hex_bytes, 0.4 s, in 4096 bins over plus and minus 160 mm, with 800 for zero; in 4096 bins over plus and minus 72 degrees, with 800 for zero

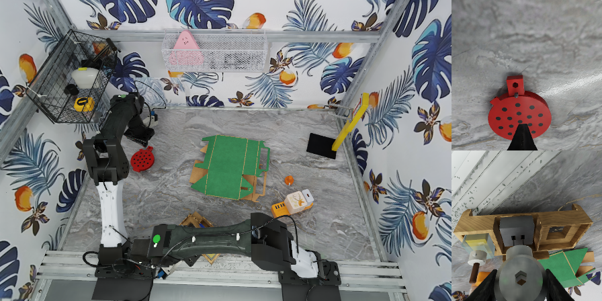R -107 797 188, 18 92 35, -74 -11 66, 48. L -356 832 597, 0 100 -2, 93 0 -37, 0. Camera 903, -1 83 56, 100 1 0

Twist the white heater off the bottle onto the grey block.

82F7F586C80080080095E800800800800800800FFF
